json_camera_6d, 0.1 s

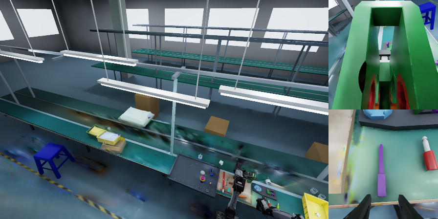R 1004 1016 1607, 29 33 90, 89 24 -38, 46. L 970 775 1734, 90 44 5, -33 74 -59, 27. Camera 1754, 0 -84 -54
{"right": {"position": [1.004, 1.016, 1.607], "rotation": [0.343, -0.914, 0.219, 0.892, 0.243, -0.381], "gripper": 0.046}, "left": {"position": [0.970, 0.775, 1.734], "rotation": [0.295, -0.510, -0.808, -0.327, 0.741, -0.587], "gripper": 0.027}}

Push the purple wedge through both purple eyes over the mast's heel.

{"right": {"position": [1.000, 1.016, 1.615], "rotation": [0.335, -0.914, 0.230, 0.907, 0.246, -0.343], "gripper": 0.045}, "left": {"position": [0.970, 0.775, 1.734], "rotation": [0.296, -0.511, -0.807, -0.328, 0.740, -0.588], "gripper": 0.000}}
